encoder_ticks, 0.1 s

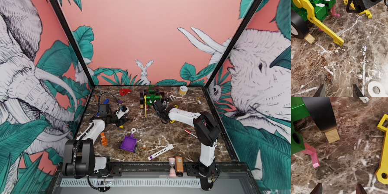R joints 40 112 74 -25 32 52, 400 -84 65, 63 -16 -76, -32 -94 -7, 42. L joints 2 77 41 -19 47 47, 307 189 125, 40 -73 -55, -88 -48 0, 35. Camera -118 71 880, 63 -2 -77, 0 -100 2
2506,3319,2895,1759,2414,2643,42,2068,2922,2520,1827,2588,2585,35

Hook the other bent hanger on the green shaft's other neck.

2421,3320,2976,1581,2300,2676,43,2068,2922,2520,1827,2588,2585,35
